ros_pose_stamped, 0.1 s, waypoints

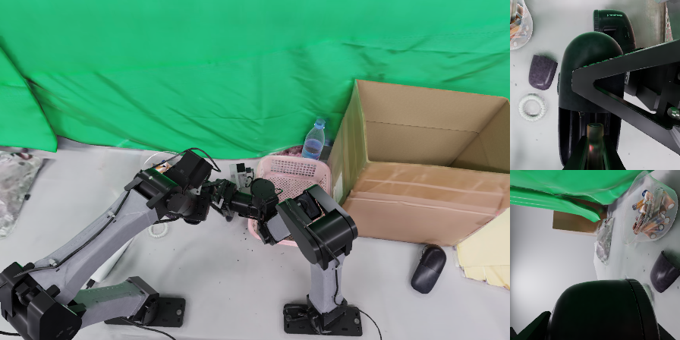R 292 101 136, 25 97 -5, 11 -8 -99, 77. L 228 111 169, 33 -8 -94, -15 -99 3, 14. Camera -109 -40 877, 55 0 -84, 4 -100 2
right_pose: {position: {x: 0.2916, y: 0.1012, z: 0.1359}, orientation: {x: -0.721, y: 0.046, z: -0.133, w: 0.678}}
right_gripper: {position: 0.0768}
left_pose: {position: {x: 0.2285, y: 0.1108, z: 0.1694}, orientation: {x: 0.982, y: -0.072, z: 0.171, w: 0.029}}
left_gripper: {position: 0.0136}

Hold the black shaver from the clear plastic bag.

right_pose: {position: {x: 0.2916, y: 0.1012, z: 0.1358}, orientation: {x: -0.719, y: 0.044, z: -0.136, w: 0.680}}
right_gripper: {position: 0.0359}
left_pose: {position: {x: 0.2398, y: 0.1073, z: 0.1709}, orientation: {x: 0.980, y: -0.074, z: 0.181, w: 0.036}}
left_gripper: {position: 0.0000}
